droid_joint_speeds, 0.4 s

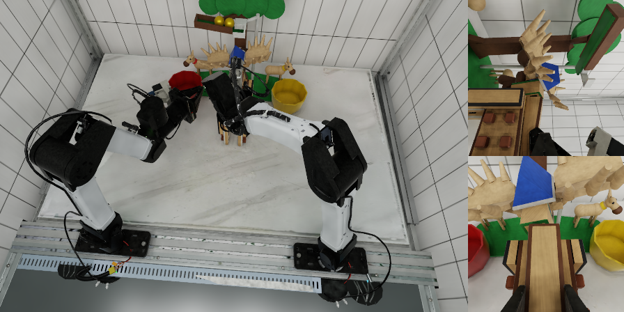R joints 46 113 85 -13 42 28, 442 -10 185, 87 -6 -48, -6 -100 1, 31. L joints -22 100 36 66 9 -91, 424 100 197, 85 -52 0, 0 1 100, 0. Camera -147 -41 847, 48 3 -88, 7 -100 1

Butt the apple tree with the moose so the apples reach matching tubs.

[0.06, -0.05, -0.08, -0.01, 0.02, 0.03, 1.00, 0.00, 0.00, 0.00, 0.00, 0.00, 0.00, 1.00]
